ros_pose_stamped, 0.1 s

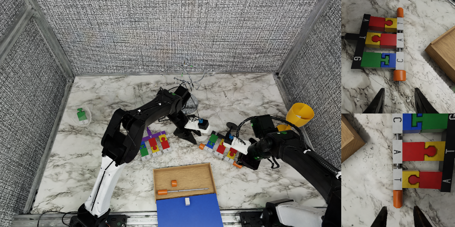R 219 -232 66, 16 25 -95, 85 -53 1, 35. L 318 -67 61, -36 -61 -71, -86 50 0, 39. Camera -92 49 844, 57 -1 -82, -2 -100 0
right_pose: {position: {x: 0.2188, y: -0.2316, z: 0.0663}, orientation: {x: -0.864, y: -0.481, z: -0.133, w: 0.071}}
right_gripper: {position: 0.0353}
left_pose: {position: {x: 0.3175, y: -0.0670, z: 0.0610}, orientation: {x: 0.461, y: -0.800, z: 0.191, w: 0.333}}
left_gripper: {position: 0.0395}

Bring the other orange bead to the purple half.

right_pose: {position: {x: 0.2183, y: -0.1865, z: 0.0718}, orientation: {x: -0.826, y: -0.527, z: -0.167, w: 0.107}}
right_gripper: {position: 0.0360}
left_pose: {position: {x: 0.3224, y: -0.0209, z: 0.0893}, orientation: {x: 0.547, y: -0.760, z: 0.177, w: 0.303}}
left_gripper: {position: 0.0396}
